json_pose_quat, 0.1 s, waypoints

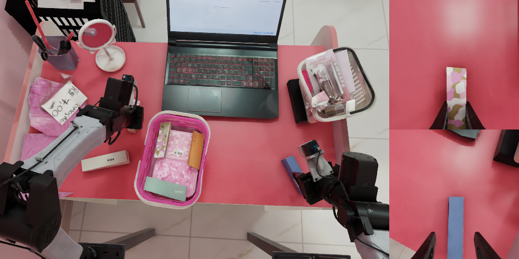R 253 -276 83, 45 24 -86, 46 -89 0, 48. L 421 215 22, 38 -3 -92, -9 -100 0, 21. Camera 144 -8 844, 27 4 -96, 4 -100 -3
{"right": {"position": [0.253, -0.276, 0.083], "rotation": [0.064, -0.938, -0.226, -0.256], "gripper": 0.048}, "left": {"position": [0.421, 0.215, 0.022], "rotation": [0.009, 0.980, -0.042, 0.194], "gripper": 0.021}}

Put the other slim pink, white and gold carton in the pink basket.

{"right": {"position": [0.254, -0.278, 0.083], "rotation": [0.058, -0.939, -0.225, -0.253]}, "left": {"rotation": [0.008, 0.980, -0.042, 0.193], "gripper": 0.016}}
